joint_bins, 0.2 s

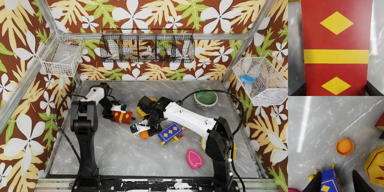R joints 50 115 102 -69 -6 -59, 251 32 127, 1 18 -98, 94 33 7, 49. L joints 0 129 100 -64 20 100, 411 249 29, -6 -32 -95, -98 17 1, 73. Camera -117 59 888, 63 0 -78, 0 -100 0

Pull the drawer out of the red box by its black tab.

123 71 49 186 103 160 85 125 117 117 131 128 122 171
